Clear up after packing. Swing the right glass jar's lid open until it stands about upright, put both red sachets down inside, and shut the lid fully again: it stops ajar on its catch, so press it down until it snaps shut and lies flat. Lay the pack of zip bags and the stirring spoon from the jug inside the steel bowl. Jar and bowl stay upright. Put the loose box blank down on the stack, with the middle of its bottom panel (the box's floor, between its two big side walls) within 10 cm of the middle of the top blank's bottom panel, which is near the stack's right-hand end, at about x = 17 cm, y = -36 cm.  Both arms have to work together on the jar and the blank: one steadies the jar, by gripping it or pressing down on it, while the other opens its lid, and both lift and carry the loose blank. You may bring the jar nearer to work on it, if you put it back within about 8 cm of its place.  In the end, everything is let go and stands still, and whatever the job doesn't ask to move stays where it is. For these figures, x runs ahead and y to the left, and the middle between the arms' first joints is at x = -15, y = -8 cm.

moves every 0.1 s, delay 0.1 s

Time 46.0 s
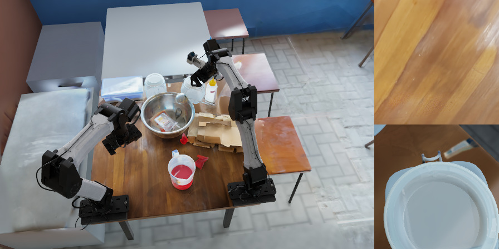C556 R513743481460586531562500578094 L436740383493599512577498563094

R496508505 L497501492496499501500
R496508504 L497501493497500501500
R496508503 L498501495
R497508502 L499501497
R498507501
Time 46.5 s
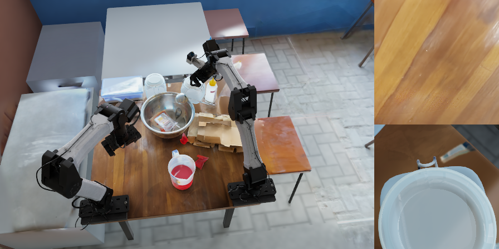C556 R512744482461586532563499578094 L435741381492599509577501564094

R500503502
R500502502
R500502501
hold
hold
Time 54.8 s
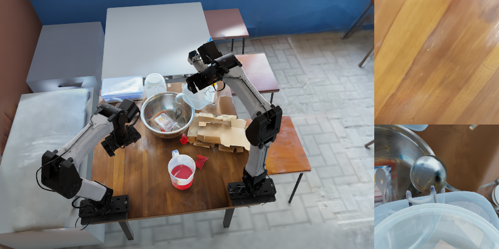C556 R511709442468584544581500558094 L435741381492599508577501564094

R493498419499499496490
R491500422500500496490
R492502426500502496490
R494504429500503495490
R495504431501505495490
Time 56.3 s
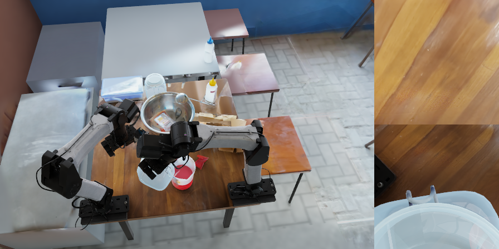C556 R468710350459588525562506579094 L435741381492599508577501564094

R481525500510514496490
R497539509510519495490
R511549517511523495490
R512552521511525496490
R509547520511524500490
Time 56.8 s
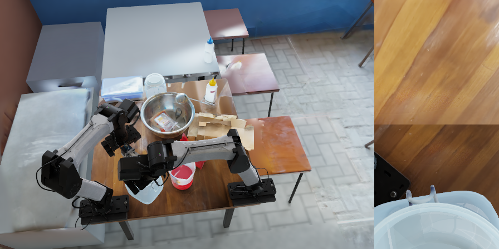C556 R459725344468590529571503571094 L435741381492599508577501564094

R506541519511523503490
R505538518512520503490
R506537518512518502490
R507534518512515500490
R508532519513513499490
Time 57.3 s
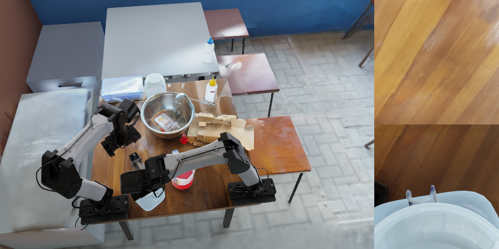C556 R459743344473590533584505555094 L435741381492599508577501564094

R509526519513510498490
R510521519514507497490
R511517520514506497490
R512517520514505496490
R514512520514504496490
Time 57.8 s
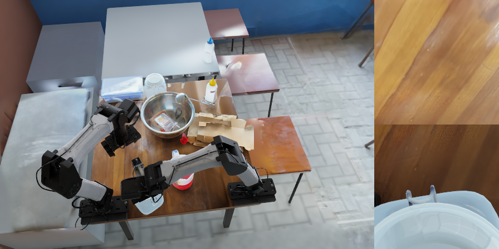C556 R458753344474590534587507549094 L435741381492599508577501564094

R515509520514504495490
R517509519513504493490
R519509518512504492490
R519509518512504492490
R519509517512503492490
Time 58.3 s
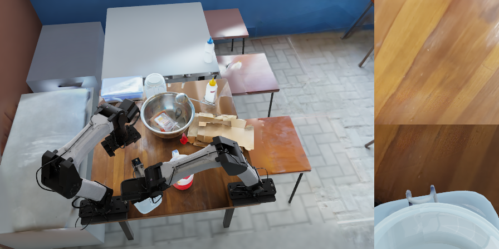C556 R456753345471589536587508549094 L435741381492599508577501564094

R518508517511503492490
R517508516509503492490
R516507513507502492490
R513506509505501493490
R510506505504500495490
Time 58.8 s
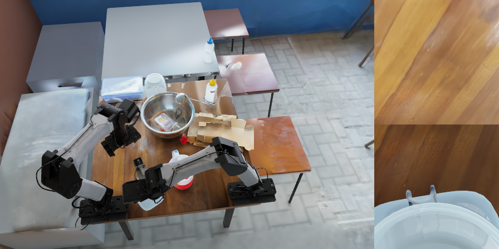C556 R459754347474586544588503547094 L435741381492599508577501564094

R506505503502500496490
R503504501
R502504500
R501503499
R500503498
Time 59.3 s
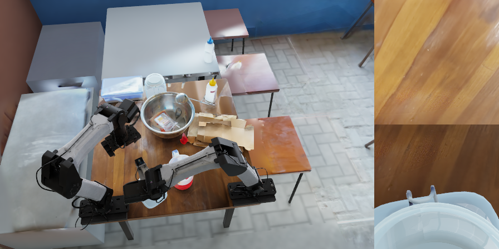C556 R461755349477585547589498546094 L435741381492599508577501564094

R500503498
R500503498
R500503498
R500503498
R500503498
R500503498
R500503498
R501503498
R501503498499499499514
R501503498
R501502498
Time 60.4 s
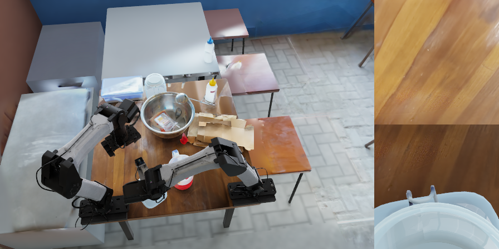C556 R461755349478586547589498546094 L435741381492599508577501564094

R500499499
R498491500499500503500
R502490493499500503500
R506488486499500503500
R510488481500500503500
R513486476501500504500
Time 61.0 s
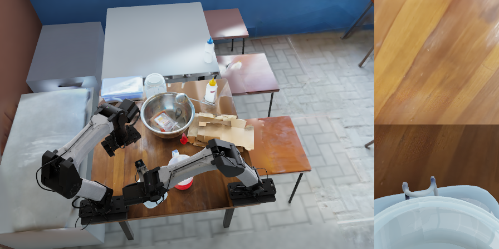C556 R462758347480586546588495546094 L435741381492599508577501564094

R510485483509498510500
R505483492518497517500
R499480501527495525500
R493478505532494530500
R491477506534494532500
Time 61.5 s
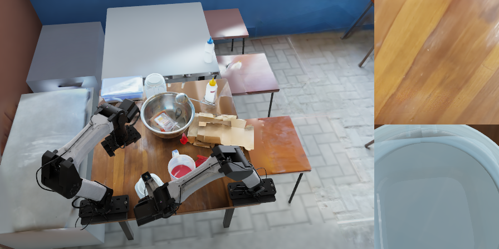C556 R468759340473579555585493552094 L435741381492599508577501564094

R489476506535494533500
R489475506532494530500
R490474505529495528500
R489470503523497525500
R489469502518499523500
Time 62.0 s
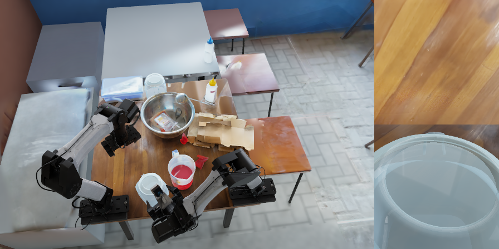C556 R469760341445540574578491562094 L435741381492599508577501564094

R489469500511501520500
R490471500506502517500
R492473499503503514500
R494478499501503511500
R496481500501503510500
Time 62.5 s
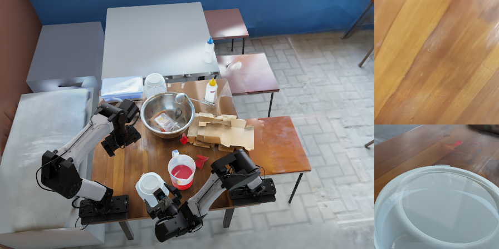C556 R467757341440525576577492564094 L435741381492599508577501564094

R497482500500503509500
R497484500500502508500
R498488499500502506500
R498491499499501504500
R499494499
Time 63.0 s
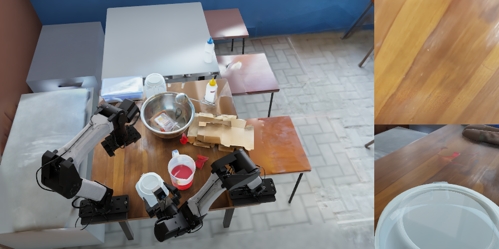C556 R467754342440520578579496562094 L435741381492599508577501564094

R499495498
R499497498
R499499498
hold
hold
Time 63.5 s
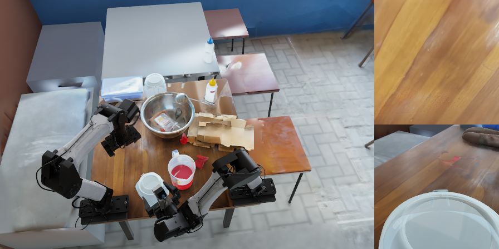C556 R466752341440519578579499561094 L435741381492599508577501564094

R500502500
hold
hold
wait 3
R500503503500497500500 L508501491499499500500
R500505507500494500500 L516502482499498499500
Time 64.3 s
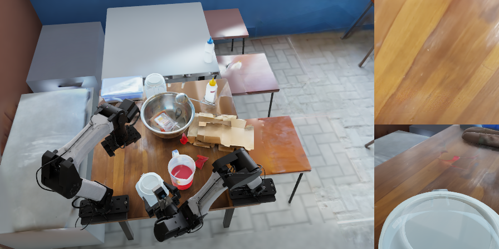C556 R466752341440519578579498561094 L435741381492599508577501564094

R501511509500493499500 L528504467498496499500
R498513506500494499500 L534506456497494498500
R494513502500496499500 L537509452496491498500
R495517501500497499500 L535511452495488498500
R498524502501497497500 L528518461496487498500
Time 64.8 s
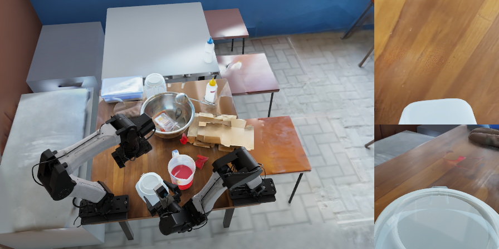C556 R467754343436518575576498565094 L448743367493599508579500561094

R500530503502497495500 L522523469496487499500
R501525504502498495500 L515526481497489499500
R501518504501498496500 L513525488498491499500
R501516503500498497492 L510517494499494499500
R502516503500498497492 L507510497499496499500
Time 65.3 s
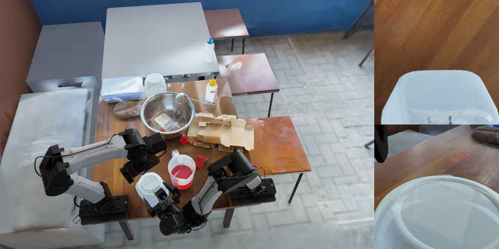C556 R466757343435517574575496566093 L455751357493600505574502567094

R501516503500498496495 L505504499499497499500
R502516502500498496500 L503503498499497500500
R502516502500498496500 L501503497
R502515502500498496500 L501503497
R502515502499498496500 L500503497
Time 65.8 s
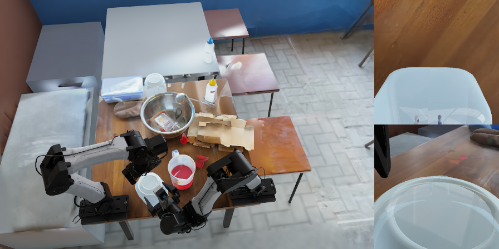C556 R466757343436516575575497566087 L456752357494600506572500569094

R501515501499498495500 L500503498
R501514501499498495500 L500502498
R501514501499498495500
R501514501499498495500
R501514501499498495500
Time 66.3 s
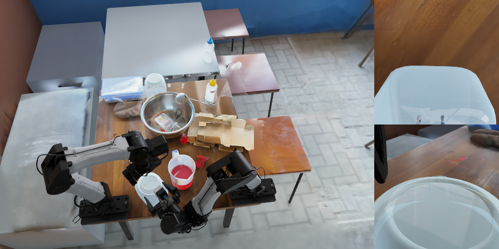C556 R466757343436516575575497566087 L456752357493600504572502570094

R501514501499498495500
R501514501499498495500
R501514501499498495500
R501514501499498495500
R501514501499498495500
R501514501499498495500
R501514501499498495500
R501514501499498495500 L501505497
R501514501499498495500 L503510493499501499500
R501514501499498495500 L505513490
R501514501499498495500 L508513490
R501515501499498495500 L511509490
R501515501499498495500 L513505490
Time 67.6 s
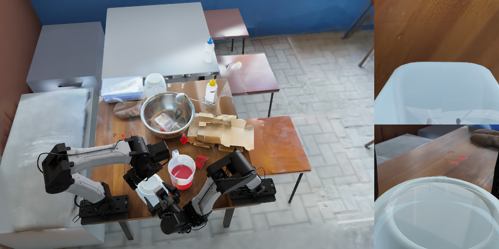C556 R466757343436516575575497566087 L457757353492600504573503568094

R501514501499498495500 L513502490
R501515501499498495500 L512501489
R501514501499498495500 L511499490
R501514501499498495500 L511497490
R501514501499498495500 L508496493
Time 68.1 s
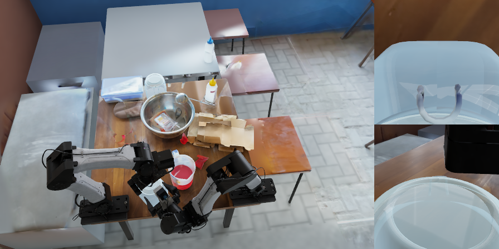C556 R466757343436516575575497566087 L461759349493600504573502568094

R501514501499498495500 L505495496
R501514501499498495500 L503495498
R501514501499498495500 L503495499
R501514501499498495500 L503495499500499499495
R501514501499498494500 L502495499500500499495
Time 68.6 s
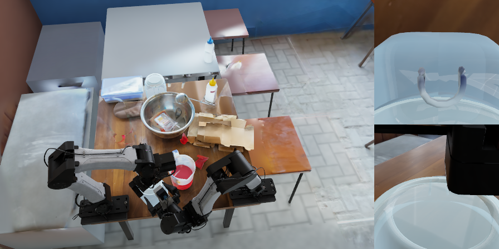C556 R466757343436516575575497566087 L462759348493600504573502569094

R501514501499498495500 L502495499500500500493
R501514501499498495500 L501495499499500500493
R501514501499498495500 L500495499499500500495
R501515501500498494500 L500496499500500500495
R501515501500498494500 L500492499494500494506
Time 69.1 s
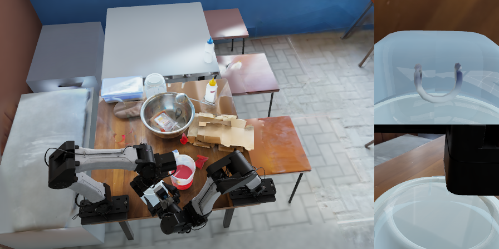C556 R466757343436515575576498565087 L463759348493600505572502569091

R501515501500498494500 L501488499488500488500
R501515501500498494500 L501484498480501481500
R502515500500498493500 L500480498476501476500
R502515500500497493500 L500480498474502474500
R502515499501497493500 L499484498474504474500
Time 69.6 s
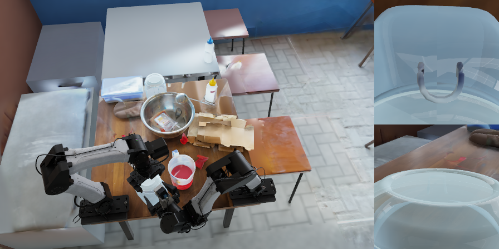C556 R466757344436515575576500565087 L463754348510598484570504571091

R502515499501497493500 L498487499475504473500
R502515498501497492500 L498487499475505472500
R503515498501497492500 L498491498478505476500
R503515497501497492500 L499493497482505479500
R503514497501497492500 L501496495489505485500
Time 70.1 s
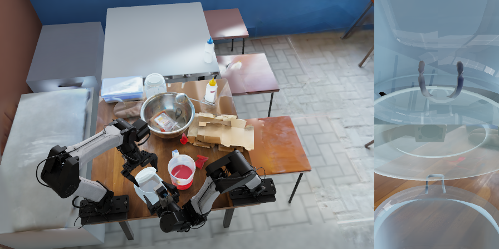C556 R466757344436515576577500564087 L461748351537582456570506571091

R503514497501497492500 L501498494494505489500
R503514498501497492500 L502500494497504493500
R503514497501497493500 L502501494497502494500
R502513497501497493500 L503500494496501495500
R502513497501496493500 L503500494496501495500
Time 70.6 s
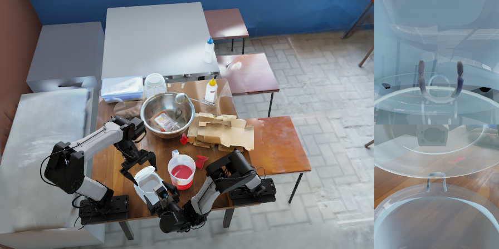C556 R466757344436516576577499564087 L460748351542577451573504569091

R502513497501497493500 L503500494496500496500
R502513497501497494500 L503500494496500496500
R502513497501497494500 L503500494496500497500
R502513497500497494500 L503500495497500498500
R502513497500497494500 L502499496
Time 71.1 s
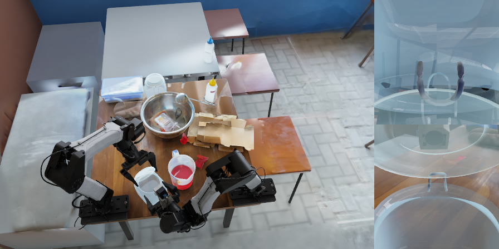C556 R466757344436516576576499565087 L461748351543575450573503568091

R502513498500497494500 L501499497
R502513498500497494500 L501499497
R502513498500497494500 L501499497
R502513498500497494500 L501499498
R502513499500497494500 L501499498
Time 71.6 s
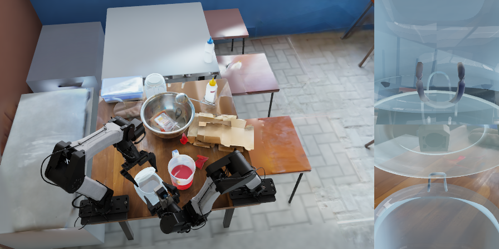C556 R466757344436516575576499565087 L461748350544574449573503568091

R502513499500497494500
R502513499500497494500
R501513499500497494500
R501513499500497494500
R501513499500497494500 L496496503499499500508
R501513499500497494500 L492492507
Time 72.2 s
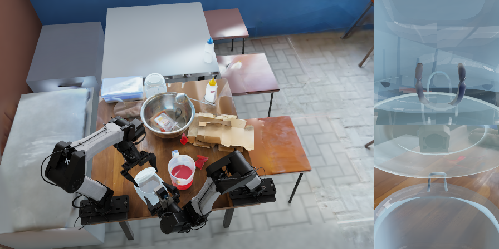C556 R466757344436516575576499565087 L461748350544574449573503568091

R501513499500497494500 L488491511
R501513499500497494500 L485489515
R502513499500497494500 L481490519
R502513499500497494500 L479493521504501503500
R502513499501497494500 L478498523505501504500
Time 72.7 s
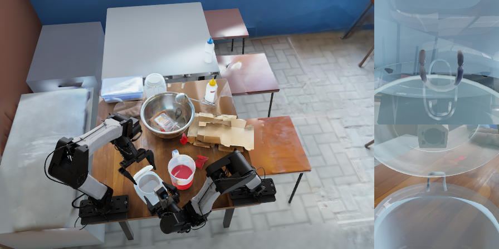C556 R466757344436516575576499565087 L460745351547569445573504568091

R502512499501497494500 L476501525507502505500
R502512499501497494500 L475506527508502506500
R502512499501497494500 L473509529509502507500
R502512498501497494500 L473514529510503507500
R502512497501497494500 L473517529511503508500
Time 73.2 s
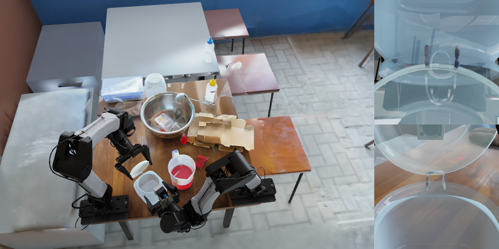C556 R466758344436516575576499565087 L456743356551564443572505569091

R503512497501497494500 L476518525511504509500
R502512498501497494500 L478518523512504510500
R502512498500498494500 L479518522513504510500
R502512497500497494500 L480518522513504511500
R502512497500497494500 L480518522513504511514
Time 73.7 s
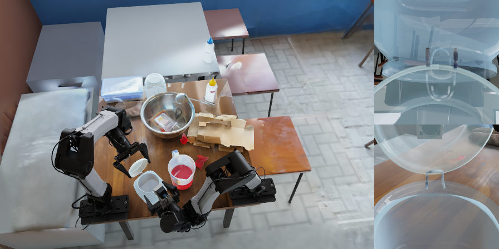C556 R466758344436516575576499565087 L454743357553562442572505570091

R502512497500497494500 L480518522513504511500
R502512497500497494500 L482517519512504510500
R502512497500497494500 L486516511509505508500
R502512496500497494500 L490513507507504507500
R502511496500497494500 L492509504504503505500
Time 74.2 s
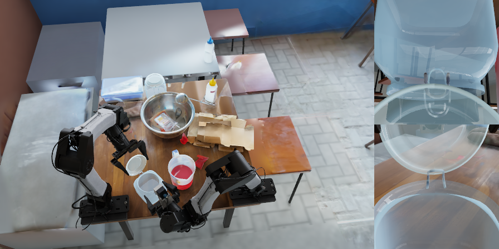C556 R466758344436516576576499565087 L451745362548570447572503569095

R502511496500497494500 L494505501502502504500
R502512497500497494500 L497502498
R501511497500497494500 L499499496
R501512497501497494500 L500497495
R501511497500497494500 L500497495497500500500
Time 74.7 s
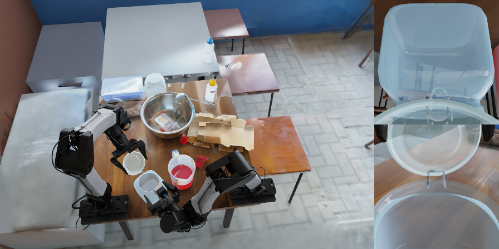C556 R466758345437516576577499564087 L449748364544574450574502568095

R501511496500497494500 L500497495497500500500
R501511496500497494500 L500497495
R501512496500496494500 L500497495
R501511497500497494500 L500497496
R501511496500497494500 L500498497
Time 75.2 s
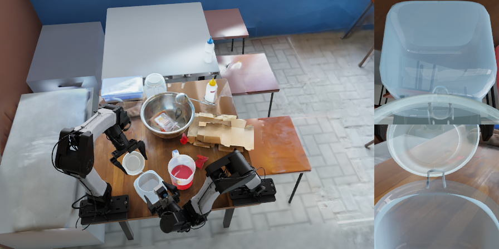C556 R466758345437516576577499564087 L449748363544574449574502568095

R501511496500496494500 L500499498
R501512496501496494500
R501511496500497494500
R502512496501496494500
R501512497501497494500 L499491502508500498500
R501512497500497494500 L498482504515500497500
R502512497501497493507 L499468508528502494500
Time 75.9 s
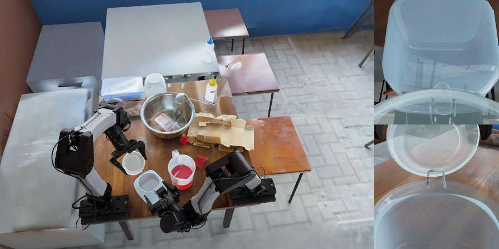C556 R466758345437516576577499564087 L449747363544573448574503568095

R501511496500496494507 L501459513537505493500
R502503496499496494505 L521468524530516504495
R502494496498497494500 L540481535521525517495
R504485494496497494500 L556498546519522530495
R506477492495497495500 L557512553523512536495
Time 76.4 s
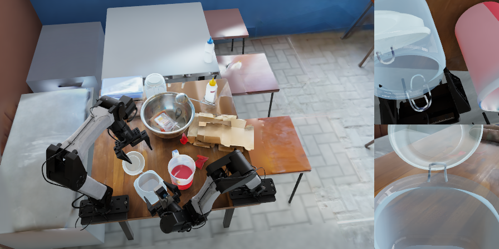C556 R467759344436519574575496566095 L459732369537588469586481548090

R511468487494498497500 L551519554534498535495
R515458482494500501500 L551516559545490530495
R514454482495501504500 L551524562549482522495
R512455485495502506500 L554529566551477515495
R508463494498504506500 L550528565546477507495
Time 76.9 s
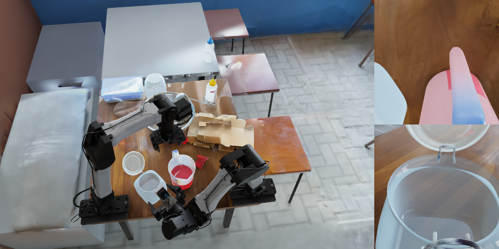C556 R471756339435533568570493571095 L483741382497600501592503539081

R504467498499504507500 L548522562542479500495
R500468499500503508500 L539510553534484496495
R497467499500502509500 L532503543527488494495
R495466497500502510500 L522496532520492495495
R495465497500502511500 L515494523515495496495
